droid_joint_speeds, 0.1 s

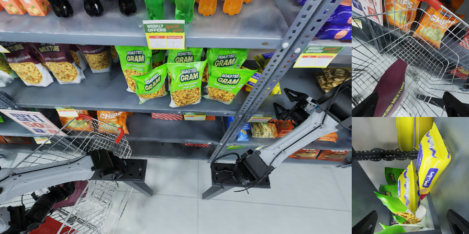R joints -58 125 44 54 -82 64, 331 -447 67, 91 41 -7, -7 -1 -100, 94. L joints 124 137 60 -38 45 108, -39 500 -95, 76 16 -63, 36 -91 20, 94. Camera -139 3 651, 51 2 -86, 5 -100 0

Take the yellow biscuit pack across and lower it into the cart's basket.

[0.33, 0.15, -0.08, 0.76, 0.24, 0.54, 0.00, 0.00, 0.00, 0.00, 0.00, 0.00, 0.00, 0.00]
